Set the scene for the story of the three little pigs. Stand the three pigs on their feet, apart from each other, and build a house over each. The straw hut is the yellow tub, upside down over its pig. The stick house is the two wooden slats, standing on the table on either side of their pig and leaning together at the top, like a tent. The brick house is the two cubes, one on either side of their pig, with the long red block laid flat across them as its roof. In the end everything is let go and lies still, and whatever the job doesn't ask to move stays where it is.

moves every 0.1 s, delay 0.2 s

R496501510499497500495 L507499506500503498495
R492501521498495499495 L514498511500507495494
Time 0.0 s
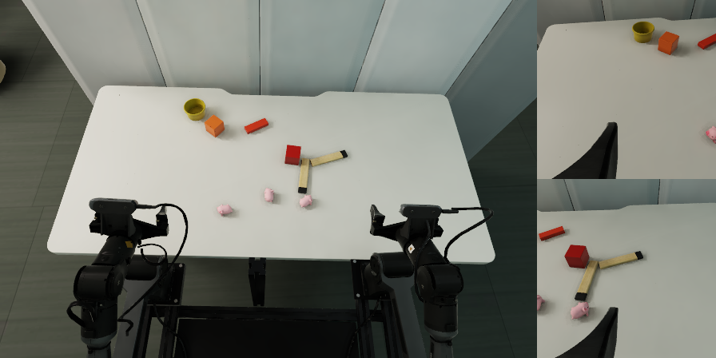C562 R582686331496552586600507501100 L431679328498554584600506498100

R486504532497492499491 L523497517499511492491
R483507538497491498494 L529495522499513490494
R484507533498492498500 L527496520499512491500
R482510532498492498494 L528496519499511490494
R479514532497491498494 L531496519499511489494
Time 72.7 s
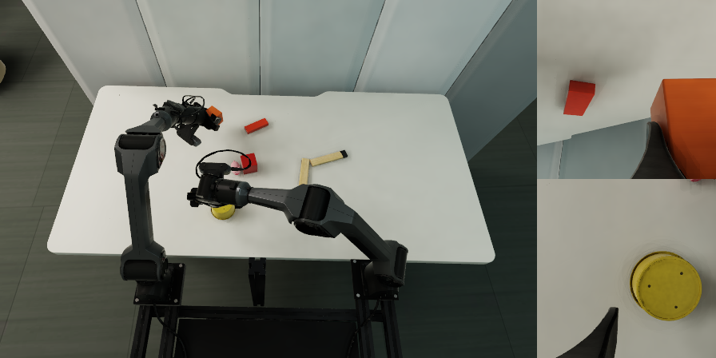C562 R469730354500596527600501499098 L457735439544571554423500563050

R507503544505486504494
R507503538505488503500
R508502539507487503494
R510501540508485503494
R510501538508485503500
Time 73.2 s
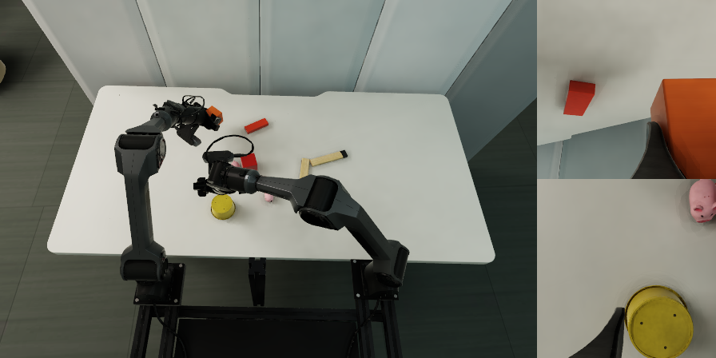C562 R471730367491595531599505513087 L457735439544571554423499563050

R513500541509485503494 L502500493500503500490
R515499543510484502494 L504499485500506500490
R513499537509486502500 L505499483500507500490
R516498537511485501500 L506499474500510500490
R518498538512484501500 L507498467500513500490
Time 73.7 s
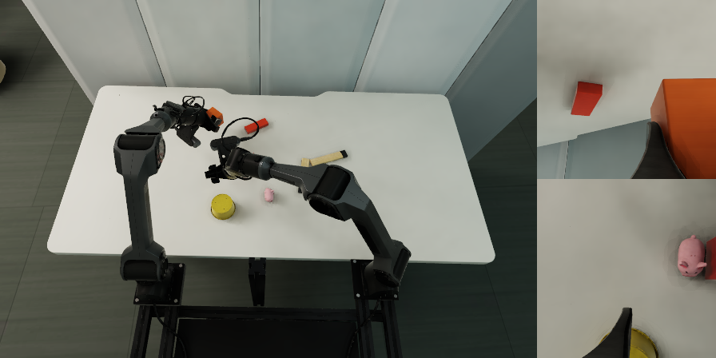C562 R476730381482591536595507531079 L458735436546571553425500566050

R516498533511486501500 L507498469500513500490
R519497534512486501500 L508497467500514500490
R522495535513485501500 L509496465500514501490
R518496529512487500500 L508497470500512500490
R521495530513487500500 L508497470500512500490
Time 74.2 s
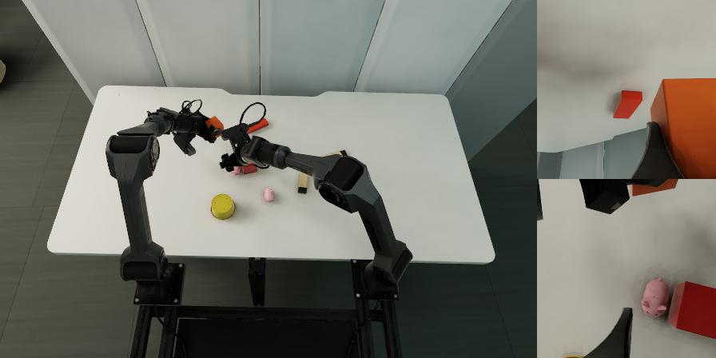C562 R483729395472585544586502551079 L460733423554572543438500578050

R524496531515487499500 L509498468500513500490
R520497524513488499500 L507498473500511500490
R524499526514488499500 L508498472500512500490
R528500527516486498500 L508498469500512500490
R521501520513489499500 L506500474500510500490
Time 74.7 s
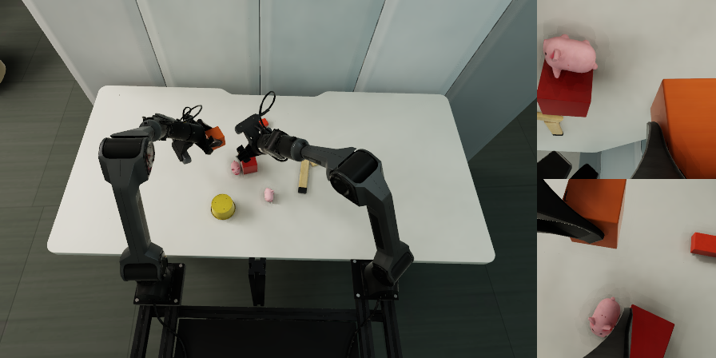C562 R492728406465578552577492563079 L462731412560572535450500587050

R523504517513487498500 L506501473500511500490
R525507514513485499500 L506502471500512500490
R525512505512480500500 L507505467500513500490
R527515500511478500500 L508508466499514500490
R524518487507476501500 L507515471499512500490
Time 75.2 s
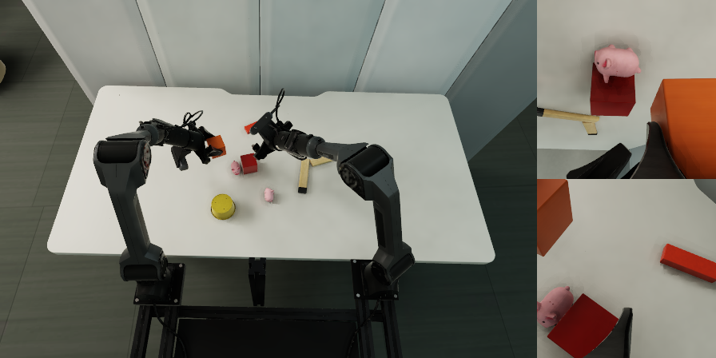C562 R503730412456569558564478574079 L464730401565572526463499593050

R521518478504475502500 L506520477500509499490
R518517468500475504500 L504524485500506499490
R517516462497476505500 L503528490499504499490
R511511469497483504500 L501523494
R510509467495484505500 L500522496
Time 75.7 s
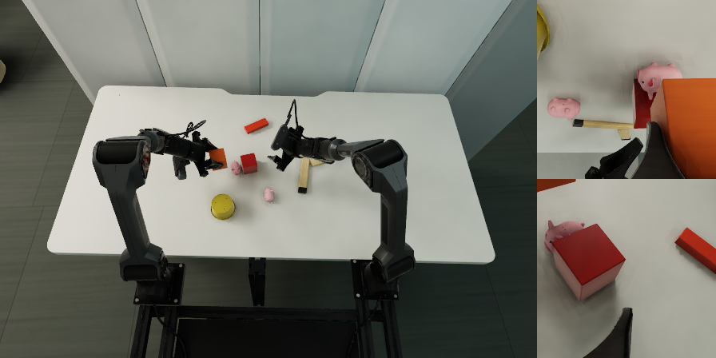C562 R512737405438565544537475589079 L466735393568571519475499597050

R512508463494484506500 L500523497
R510507464494486505500 L500521498
R512507461492486505500 L499521497
R513505458491485506500 L499520497
R512503460491487507500 L499518497
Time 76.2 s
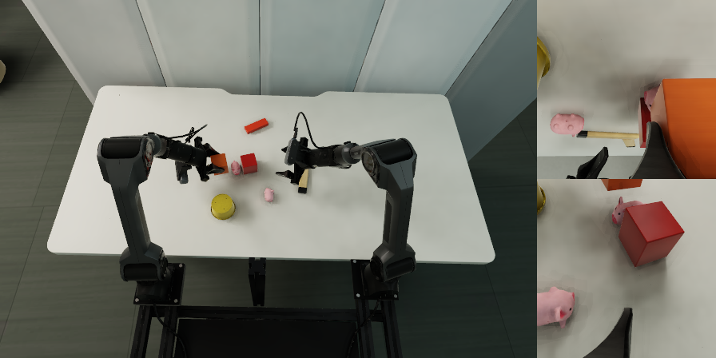C562 R516740394429564528521481596079 L466740393568571518476499597050

R511502461491488506500 L499517497
R509501465491490506500 L499515497
R508500469492491505500 L499513497
R507499473493493505500 L499512497
R505499479494495504500 L499511497
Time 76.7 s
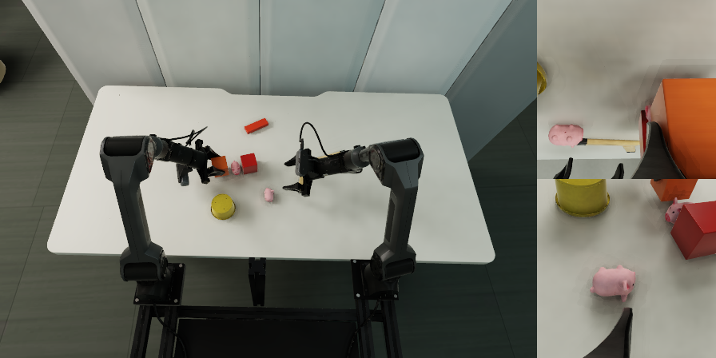C562 R520741381421561511506490599079 L466744392568571517476499597050

R505499481494496504500 L499511497
R504498483495496503500 L499511497
R504499483495497503500 L499511497
R504499483495497503500 L499510497
R504498484494497503500 L499510497
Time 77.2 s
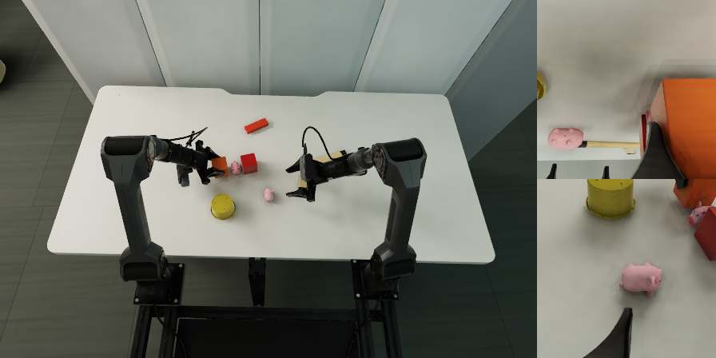C562 R521740375419559503500494600079 L466745392568571518476499597050

R504498484495497503500 L499510497
R504498486495497503500 L499510497
R503499488496498503500 L499508497
R502499491496499503500 L500505498
R501499492496500502500 L500502498
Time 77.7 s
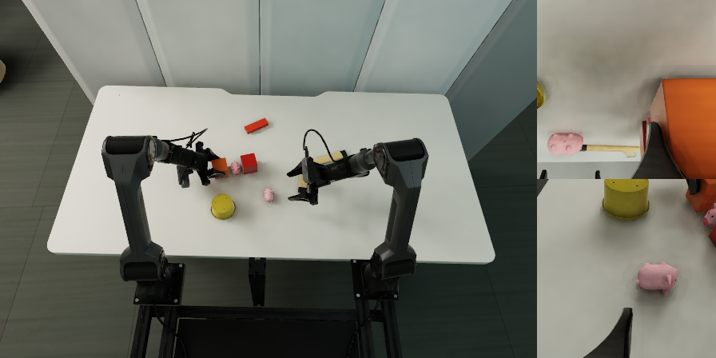C562 R523740371418557498496497600079 L466747392568571517476500597050

R501500492497500502500
R501500492497500502500
R500500494
R500499497
hold
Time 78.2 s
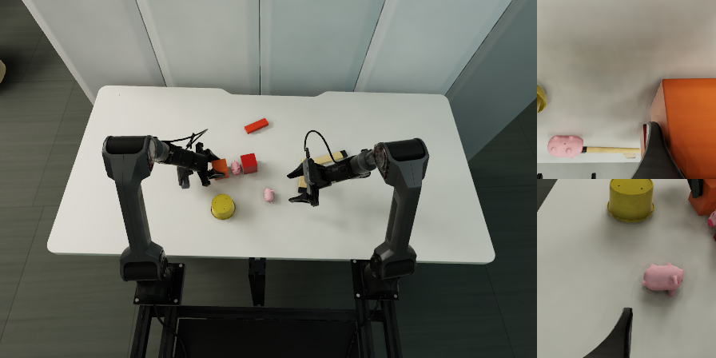C562 R523740370417556497496500600079 L466748392568571517476500597050

hold
hold
hold
R492505501 L500501499500500500531
R484510501 L500501499500500500531
R475517501 L500500500500500500522
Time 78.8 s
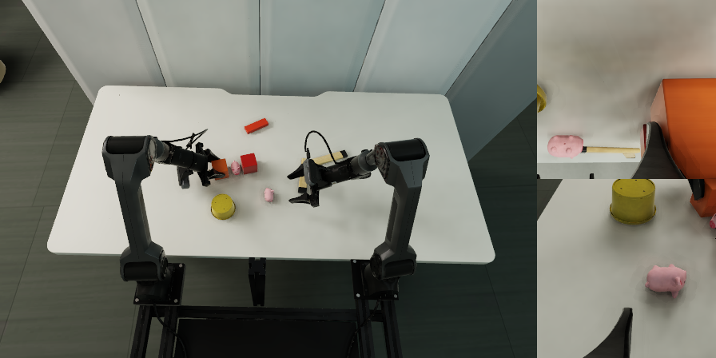C562 R523739369417555497496500600079 L466748392568571517475500597058

R468521502501498500500 L500499503
R467522504 L497495502
R468522503 L494490501
R473519503503500498500 L489480500
R477516503503500498500 L485470498
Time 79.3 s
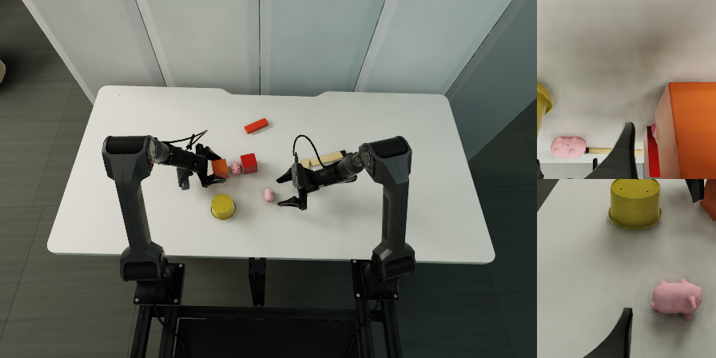C562 R513746369416554495495503600079 L465748391568571517476500597080

R483512503 L484462498
R487510503 L485460499500500499500
R492507503502500499490 L494466509500498499495
R495505503502500499490 L502472521500496499495
R497503504502499499494 L512482533501495499493
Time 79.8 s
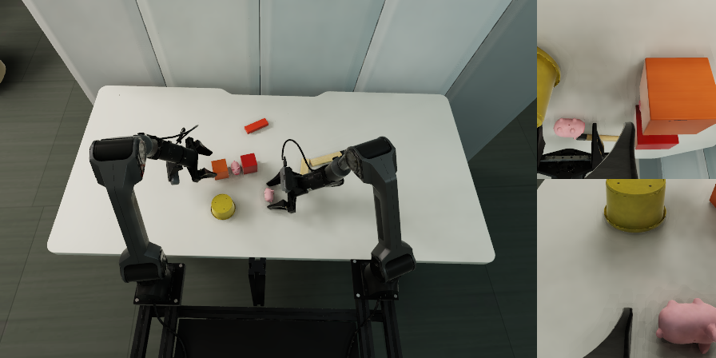C562 R506751368416555495496502600077 L458738392567572518474500597079

R497502504 L520489537501495499495
R497502503 L521496531500497499500
R498503502 L521502532499496499500
R499503501 L521503535500495499500
R499502501 L518502529500496500500
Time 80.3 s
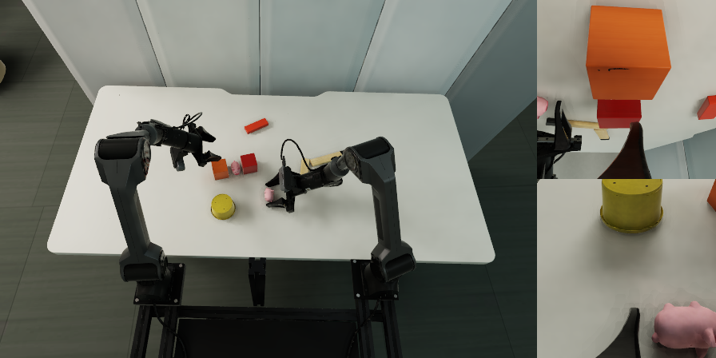C562 R505751369417555496496501600069 L464734405566571523467500594071

R499501500501500500472 L519502530500495500492
R500500499500500500472 L521502533500495500492
R500500499500500500484 L517501526501496500500
L518501526501496500500
L520501529501496500500
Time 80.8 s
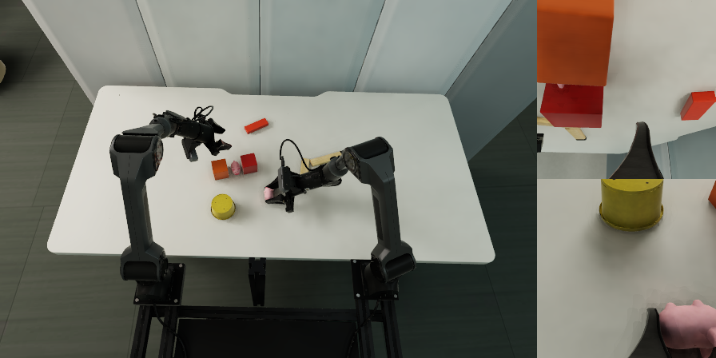C562 R504752369417555496496500600042 L470736416565571527461500592064

L522501533501495500500
L522500532500495500500
R500494499 L520500528500496500500
R500489499 L519500527501496499500
R500489499 L514499518501497500500
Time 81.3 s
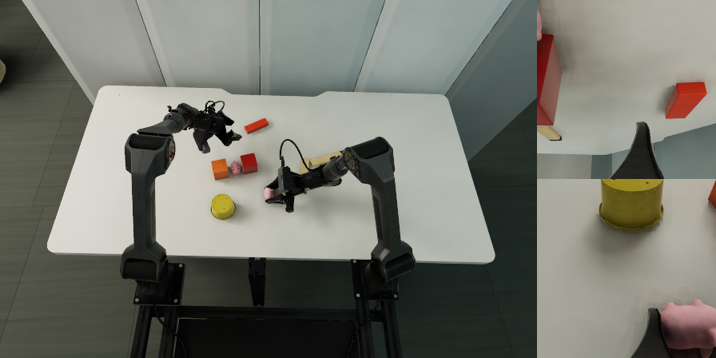C562 R504752369417555496496500600041 L478738428563571531455500590063

R500484500 L511498514
R501481499 L509497511501498500500
R501480499 L508496511
R501484498 L508496508
R501487498 L507496507
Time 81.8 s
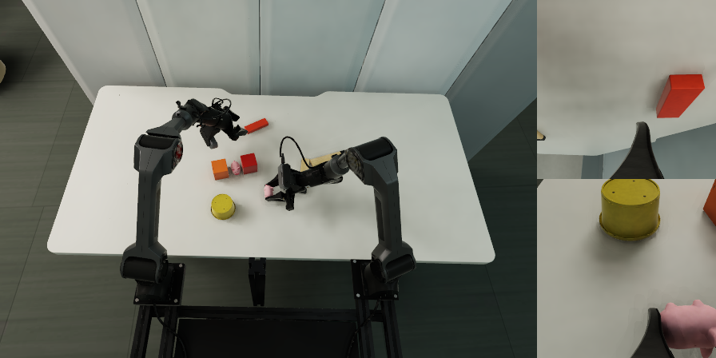C562 R504746370417555497496500600041 L482740433562571533453501588063

R501488498 L507496507
R500488499 L507496507501499500500
R500487499 L507496506
R501488499 L508496506
R501488499 L508495506
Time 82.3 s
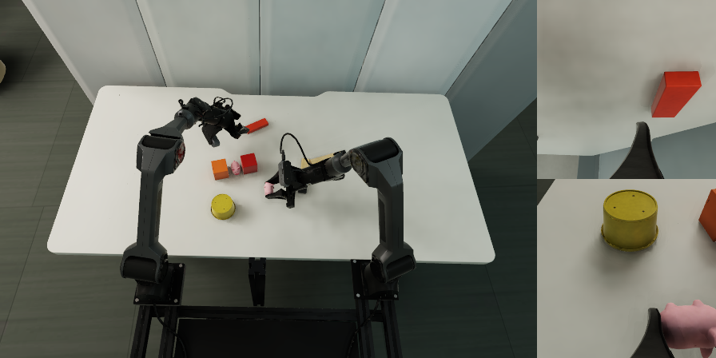C562 R504742370417555496496500600041 L483740435562571533452501588063

R501491498 L506495505
R501494499 L505495503
R501496499 L505495503
R501497499 L505495502
R500497499 L505495502
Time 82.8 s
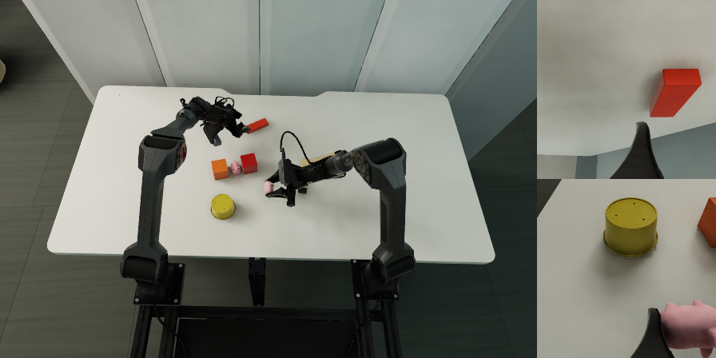C562 R504740370417556496495500600041 L484741436561571534451501587063

R500497499 L504496501
R500497500 L503496501
L501497501
L500498501
hold
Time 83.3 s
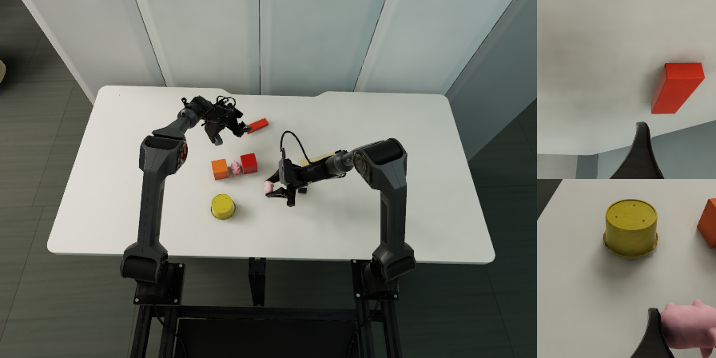C562 R504740370417555496496500600041 L485740436562571534452500588063

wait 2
R501501508504502499500
R501501516507504498500
R502501527511508496500
R503499536515510495500
R505497544518513493500
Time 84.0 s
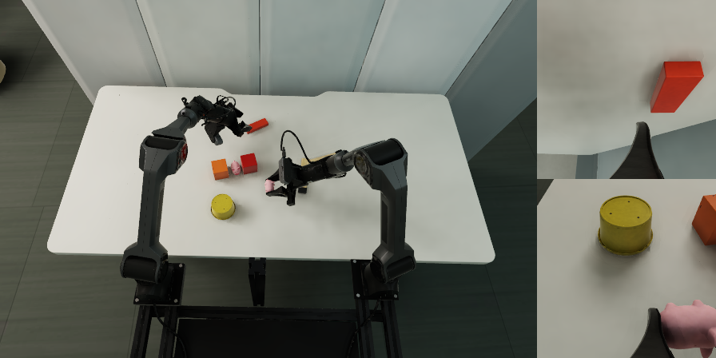C562 R505740372419558501499496600041 L485740436562571534452500587063

R508496548519514491500
R512494550519514490500
R515493550518515489500
R519492547516515487500
R522492545514515486500
